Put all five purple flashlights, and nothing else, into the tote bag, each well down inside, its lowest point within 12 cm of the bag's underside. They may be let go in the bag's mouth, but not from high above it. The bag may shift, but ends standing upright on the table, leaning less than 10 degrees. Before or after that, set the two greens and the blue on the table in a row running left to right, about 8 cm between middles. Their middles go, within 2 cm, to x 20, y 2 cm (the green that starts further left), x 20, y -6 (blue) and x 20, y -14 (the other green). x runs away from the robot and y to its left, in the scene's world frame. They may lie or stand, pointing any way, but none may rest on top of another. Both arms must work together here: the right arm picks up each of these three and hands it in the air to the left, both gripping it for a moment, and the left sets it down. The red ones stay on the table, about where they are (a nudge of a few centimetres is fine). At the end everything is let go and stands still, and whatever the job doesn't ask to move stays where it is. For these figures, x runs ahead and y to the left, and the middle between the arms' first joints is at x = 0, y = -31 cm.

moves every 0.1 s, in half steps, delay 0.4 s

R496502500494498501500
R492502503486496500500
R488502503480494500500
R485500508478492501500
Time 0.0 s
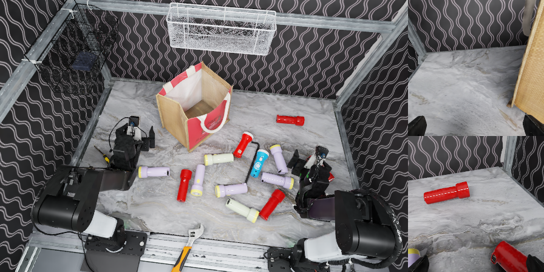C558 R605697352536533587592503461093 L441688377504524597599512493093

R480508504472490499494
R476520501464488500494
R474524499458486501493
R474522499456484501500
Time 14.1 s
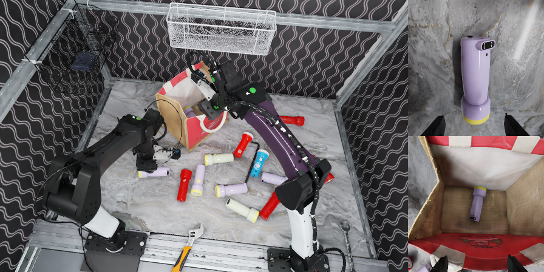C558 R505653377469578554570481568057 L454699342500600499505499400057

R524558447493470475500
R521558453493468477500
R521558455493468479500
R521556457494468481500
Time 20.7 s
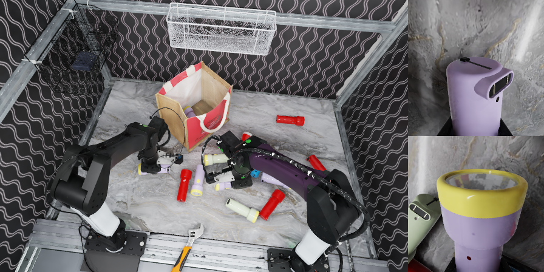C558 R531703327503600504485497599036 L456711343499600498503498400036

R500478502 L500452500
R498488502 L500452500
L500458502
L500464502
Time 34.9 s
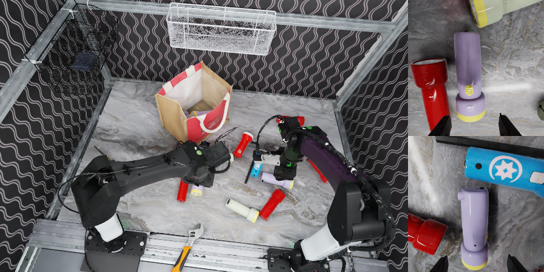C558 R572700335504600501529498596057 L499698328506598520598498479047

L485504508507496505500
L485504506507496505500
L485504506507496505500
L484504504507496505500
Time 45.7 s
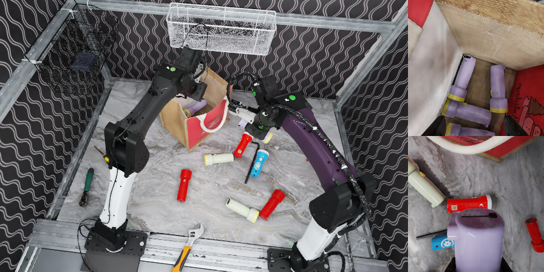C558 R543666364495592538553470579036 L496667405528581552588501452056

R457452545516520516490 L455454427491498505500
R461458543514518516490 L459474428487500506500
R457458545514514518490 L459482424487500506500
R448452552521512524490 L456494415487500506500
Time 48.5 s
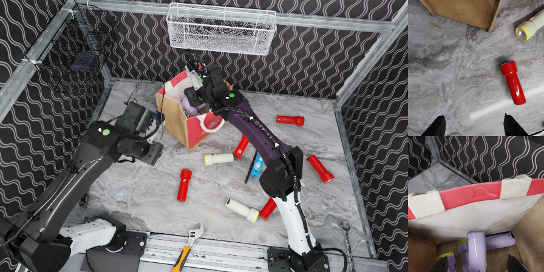C558 R491661404458557571585497552057 L461665339520591537587500451056

R521438437508482479500 L498506486
R522420431512480480500 L497504492
R521428425509478477500 L498502496
R526450414505474471500
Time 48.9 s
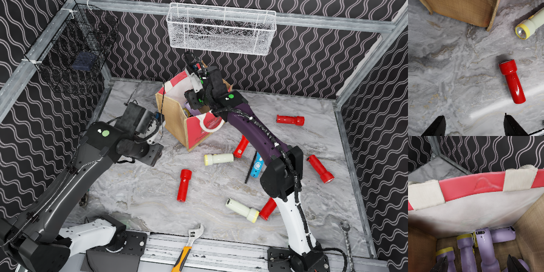C558 R492664403459559569584496554057 L461665338520591537587500451056

R528460412502472470500
R530468408500470468500
R530470408500468468500
R530482408500466470500
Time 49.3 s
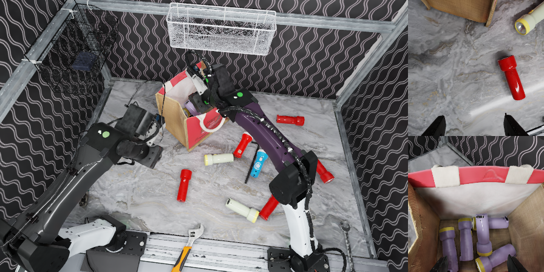C558 R496656392460564565577486562057 L461666337520592535587500450056

R532498408500466470500
R533520418499468470500
R530534428501468472500
R528550442501468474495
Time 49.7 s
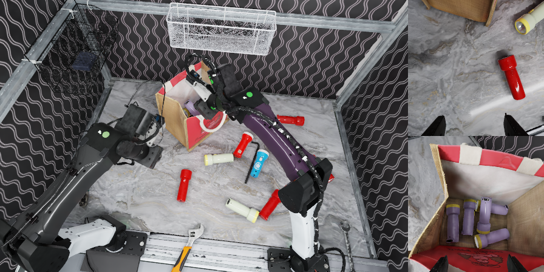C558 R500652380461571558565476572057 L461666337520592535587500450056

R528560450501466474495
R524552461503468477500
R523550469504468479500
R523550475506468483500
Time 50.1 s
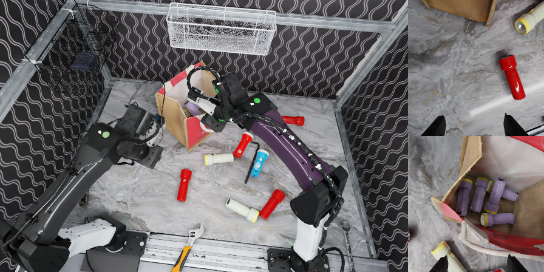C558 R505657368465580549549471582056 L461666337520592535587500450056

R522548479506468485500
R522552483504468485500
R525554489504468485500
R523554491505470487500
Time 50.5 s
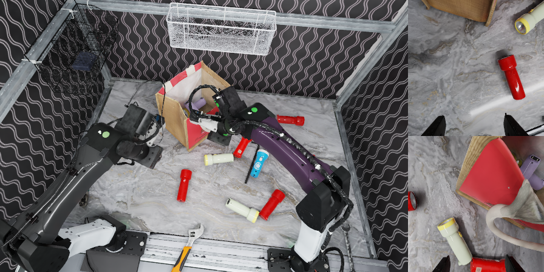C558 R509671360470587539531470590053 L461666336520592535587500450057

R523560491503470488500
R519556494501472490500
R516550496501476492500
R512548499501480492500
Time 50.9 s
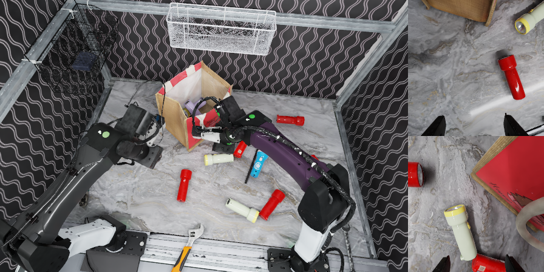C558 R512681356473591532516471594053 L461666336520592535587500450057

R512550497499482492500
R510546497497486494500
R510542497497488494500
R510536497498490496500
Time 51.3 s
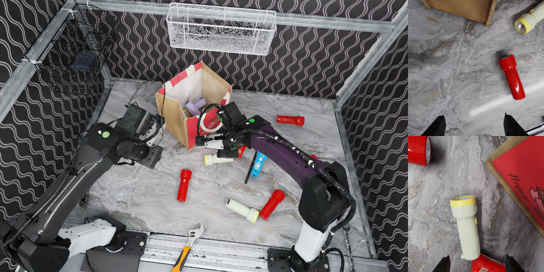C558 R516689354475593528500472596053 L461666336520592535587500450057

R510536497498492496500
R509536495498492496500
R509536495496492496500
R509534495496494496500
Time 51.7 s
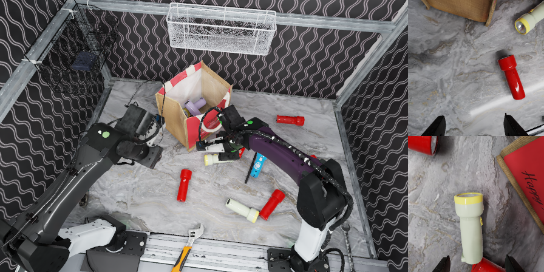C558 R517694354476594525493473596053 L461666336520592535587500450057

R508528497498496498500
R508524497
R508520497
R506516497
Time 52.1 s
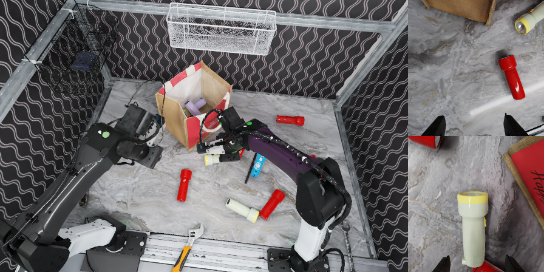C558 R517697353477594524489473596053 L461666336520592535587500450057

R506516497
R505516495
R506514497
R504508500
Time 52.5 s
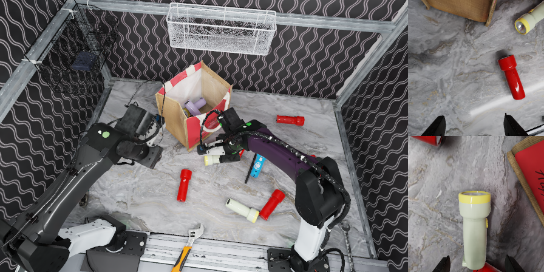C558 R517698353477595523488474596053 L461666336520592535587500450057

hold
hold
hold
hold
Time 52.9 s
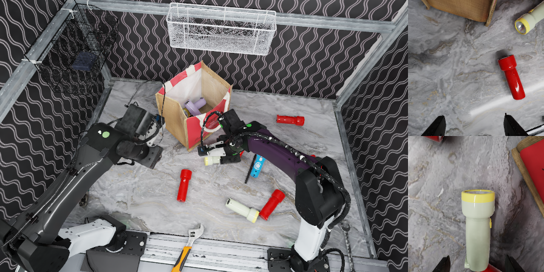C558 R518700353477595522488474596053 L461666336520592535587500450057

R497524506498500498494 L516502484499506510500
R496548515498500498494 L533504470500510520500
R490568519 L543506457503514530500
R486574520 L535506458508508535500
R482562520 L528500463516506536500
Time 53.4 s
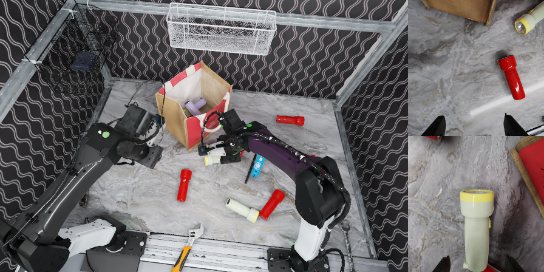C558 R518700353477595523488474596052 L461666336520592534586500450057

R480546520506500503500 L526496467523504538500
R484524516506500503500 L527494469530504535500
R487506512506500503500 L529494472536506532500
R491498509 L527492473543506527500
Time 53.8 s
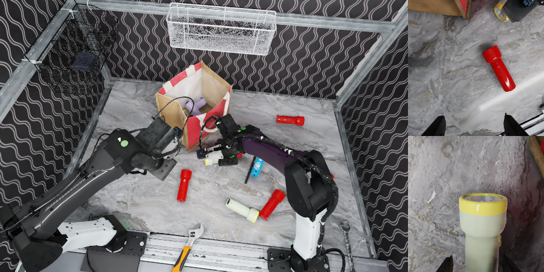C558 R517711355479596520487477597048 L472668328515593533577510437057

R493496505 L529490476547506523500
R496498502 L528492479550506516500
L528494483552504514500
R498500500500500500464 L525494487551504508500
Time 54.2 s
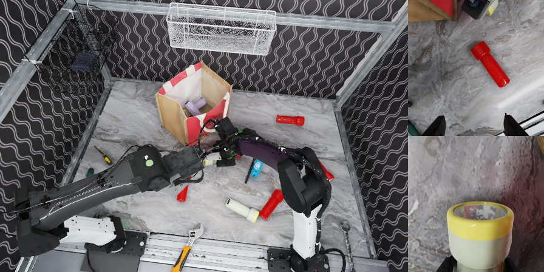C558 R516716357478595521488475596048 L481669318506591542566528430057

R498500500500500500464 L525492491549502504500
R498500500500500498477 L520490496544502501500
R498500500500500498477 L522488497542502497500
R498500500500500500477 L518490500538502498500
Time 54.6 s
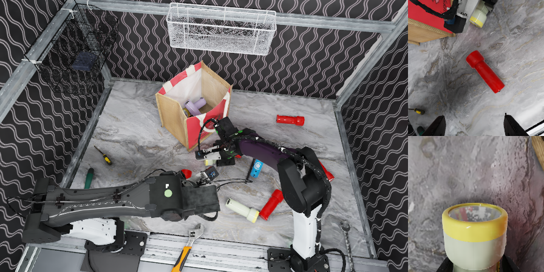C558 R516716357477595522488474596041 L488670310506581558556545431057

L518490500536500496500
R498470498 L509488507528498499500
R498440496 L503488512522496499500
R496434498 L496488515518496500500
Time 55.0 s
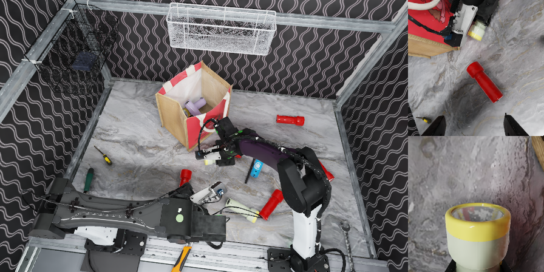C558 R516716357477595522488474596035 L493671305511571570553556436057

R491426491495512507490 L496490515514496502500
R488424481489524513490 L495492513515498504500
R484424470484534518490 L495492511513498505500
R479424462480540522490 L495492509511498505500
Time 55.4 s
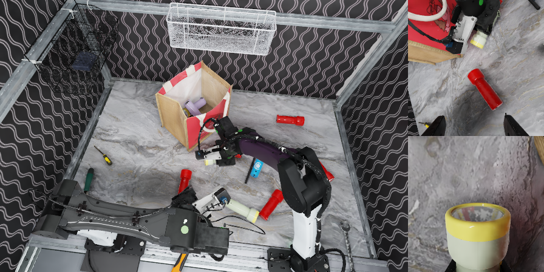C558 R516715357478595520487476596035 L496670304513565575553559440057

R475426461479544525490 L493494507509498505500
R475428461477546525490 L495496505
R477432458475548523490 L496498502
R481434456473548523490
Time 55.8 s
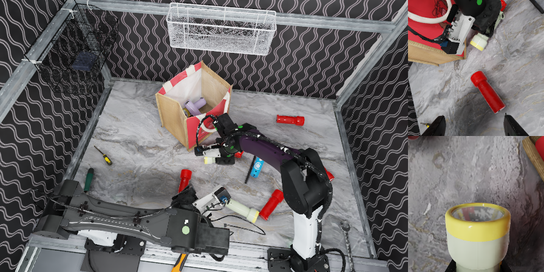C558 R515710354478596516498483599035 L496670305513562577554561442057

R484436453472548521490
R488438453472548521490
R494442450472548519490
R500450446470546518490
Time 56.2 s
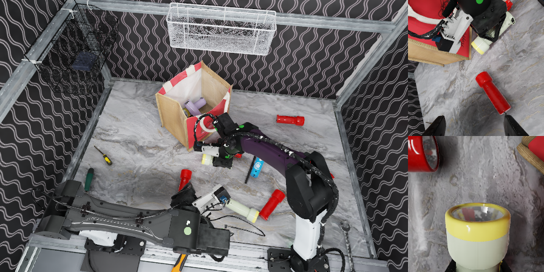C558 R513705349474596509520496598035 L495669306511560580554564445057

R506456449468546518490
R510458450468548518490
R517462458470548516490
R522464463472550515490
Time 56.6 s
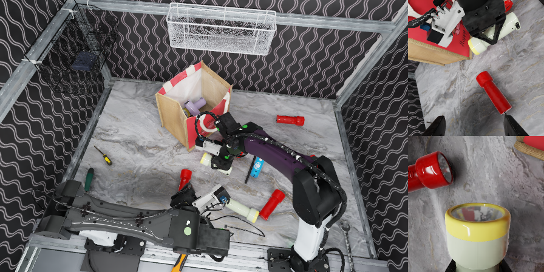C558 R512700345469595505539509592035 L495669306511559580553564445057

R529466472472550515490
R531468476472552515490
R517464474472550515490
R502462468469546514490
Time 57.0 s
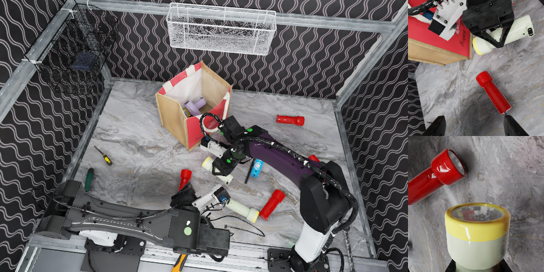C558 R514698337464593496559526576035 L495669306511559580553564445057

R480460468465544514490
R466460470461542515490
R457460473459540513490
R447458476459538513490
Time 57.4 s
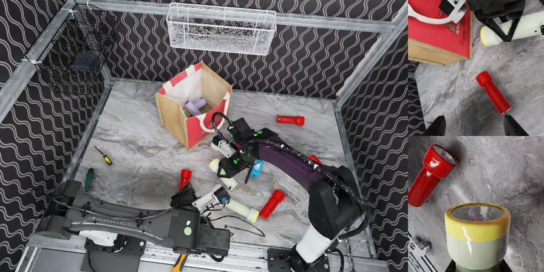C558 R519697334459591492574538555035 L495669306511559580553564445057

R442460483459538511490
R444468484455538507490
R448470484452538506490
R448470486452538504490
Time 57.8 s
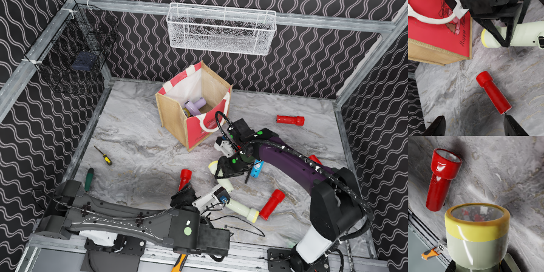C558 R516695330454587485582549531035 L495669306511559580553564445057

R448468484452536504490
R450466486456534503490
R462470486466526502490
R468472488468522502490
